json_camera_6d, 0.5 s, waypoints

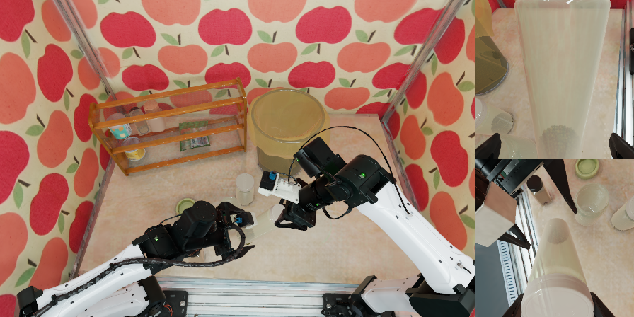R 108 137 665, -52 49 70, 27 -69 68, 54. L 18 190 729, 78 4 63, 27 88 -38, 95. Camera 919, -2 -57 -82
{"right": {"position": [0.108, 0.137, 0.665], "rotation": [-0.814, -0.537, -0.221, 0.268, -0.685, 0.678], "gripper": 0.054}, "left": {"position": [0.018, 0.190, 0.729], "rotation": [0.569, -0.465, -0.678, 0.265, 0.884, -0.384], "gripper": 0.095}}

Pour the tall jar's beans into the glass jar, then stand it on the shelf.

{"right": {"position": [0.105, 0.134, 0.658], "rotation": [-0.798, -0.550, -0.247, 0.265, -0.688, 0.676], "gripper": 0.037}, "left": {"position": [0.032, 0.186, 0.740], "rotation": [0.554, -0.470, -0.687, 0.295, 0.883, -0.366], "gripper": 0.096}}
